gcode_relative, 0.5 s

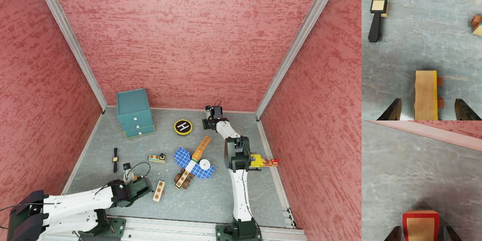R 628 -194 21, 60 21 -77, 32 -95 -1, 49. L 187 201 71, 60 20 -77, 31 -95 0, 61. Camera -78 -48 896, 63 3 -77, 6 -100 1

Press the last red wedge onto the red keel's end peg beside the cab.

T1 G91 G1 X0.5 Y-1.7 Z-0.9 A0.0 B0.0 C0.0 S49.5
T2 G91 G1 X0.0 Y0.0 Z0.0 A0.0 B0.0 C0.0 S61.4
